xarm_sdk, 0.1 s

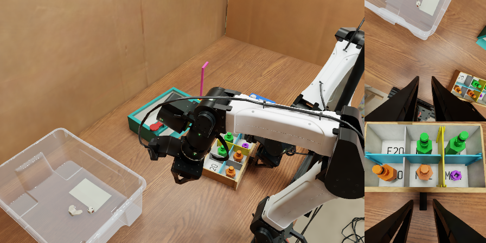R 150 5 41, 47 7 -88, 18 -98 1, 37. L 238 305 193, 26 12 -96, 46 -89 1, 25. Camera -44 666 779, 46 -60 -66, -79 -61 0
right.set_servo_cartesian([149.8, 5.4, 40.8, 179.2, -28.2, 10.5])
right.set_gripper_position(345)
left.set_servo_cartesian([237.9, 304.7, 193.1, 179.5, -16.6, 27.5])
left.set_gripper_position(229)

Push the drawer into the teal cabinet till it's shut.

right.set_servo_cartesian([153.2, 5.7, 30.9, 179.8, -28.1, 9.9])
right.set_gripper_position(336)
left.set_servo_cartesian([237.9, 304.8, 193.2, 179.6, -16.6, 27.4])
left.set_gripper_position(225)
